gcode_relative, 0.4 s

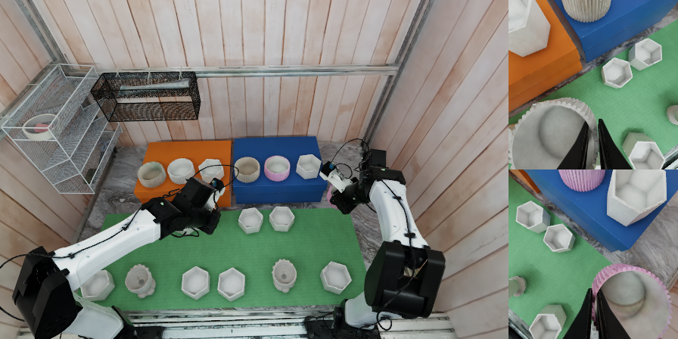R 341 -319 168, 39 31 -87, 65 -76 2, 9. L 305 61 151, 47 -29 -84, -53 -85 0, 11. Camera -120 -64 885, 64 -1 -77, -3 -100 -1

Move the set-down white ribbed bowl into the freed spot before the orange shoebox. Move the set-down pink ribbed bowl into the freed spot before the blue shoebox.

T1 G91 G1 X2.3 Y41.2 Z5.2 A0.0 B0.1 C2.8 S2.6
T2 G91 G1 X24.5 Y-14.1 Z18.5 A-0.1 B0.1 C-2.2 S5.0
